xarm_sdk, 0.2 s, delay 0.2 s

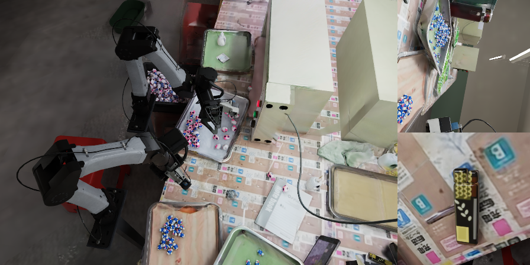R 199 -42 73, 15 15 -98, -60 -77 -21, 44. L 337 97 176, 42 -90 -9, 19 0 98, 44. Camera 355 -402 974, -8 51 -86, 99 16 0
right.set_servo_cartesian([199.3, -42.2, 73.5, -167.6, -1.6, -37.9])
right.set_gripper_position(409)
left.set_servo_cartesian([337.1, 96.7, 176.3, 95.0, 9.9, 25.9])
left.set_gripper_position(409)

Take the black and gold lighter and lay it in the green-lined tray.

right.set_servo_cartesian([201.0, -38.6, 56.6, -171.1, -1.2, -37.4])
right.set_gripper_position(412)
left.set_servo_cartesian([337.2, 96.7, 176.3, 95.0, 10.0, 25.9])
left.set_gripper_position(405)
